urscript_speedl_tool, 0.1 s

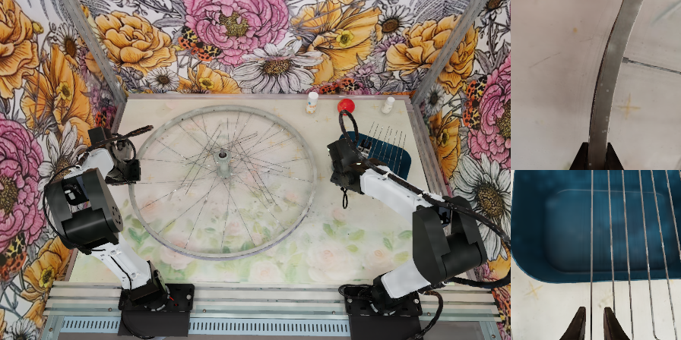R 292 840 463, 31 83 46, 88 -6 -48, 17. L -401 877 486, -2 95 30, 99 -2 12, 14. Camera 928, 0 86 51, 100 1 0

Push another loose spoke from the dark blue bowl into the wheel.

speedl(in_tool([0.002, -0.001, -0.004, 0.00, 0.00, 0.00]), a=5) # right
rq_move(207) # right
speedl(in_tool([-0.085, -0.002, -0.035, 0.12, 0.00, -0.33]), a=5) # left
rq_move(229) # left
